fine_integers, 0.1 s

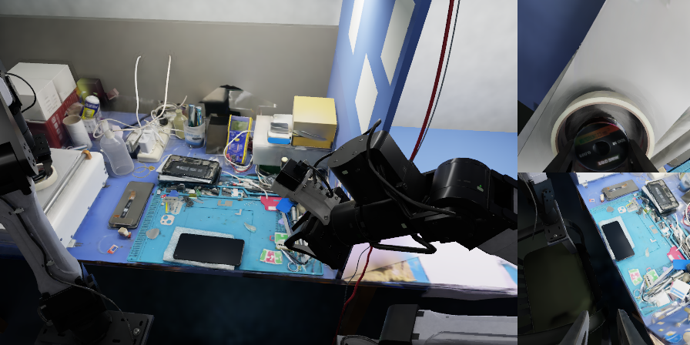R 81 -84 267, 25 65 -72, 93 -38 -1, 28. L 291 536 134, 6 16 -99, 63 -77 -8, 48. Camera -245 -62 709, 72 8 -69, 11 -99 0
8060,-8416,26689,-21351,-14244,-8578,2824,29107,53606,13449,-28329,-10082,-1735,4789

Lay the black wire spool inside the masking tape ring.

8080,-8439,26673,-21359,-14247,-8573,2816,29361,53641,13148,-28321,-9997,-2178,4292
